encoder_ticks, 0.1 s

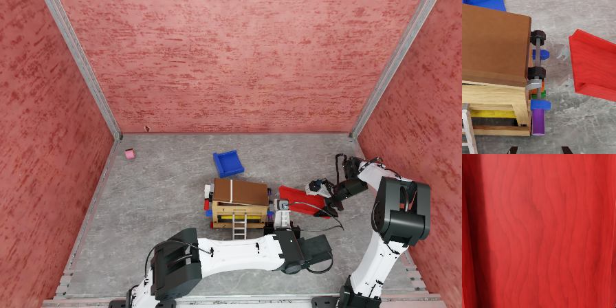R joints -13 114 76 -63 -38 -105, 331 -274 62, -1 63 -78, 100 -2 -3, 84. L joints -79 118 97 -52 -54 -71, 222 -101 158, 82 0 -57, 1 -100 1, 26. Camera -101 51 885, 63 -2 -77, -1 -100 1
1902,3341,2907,1333,1613,853,84,1154,3393,3149,1451,1431,1238,26

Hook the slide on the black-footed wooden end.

1893,3310,2881,1325,1583,835,43,1154,3393,3149,1451,1431,1238,27
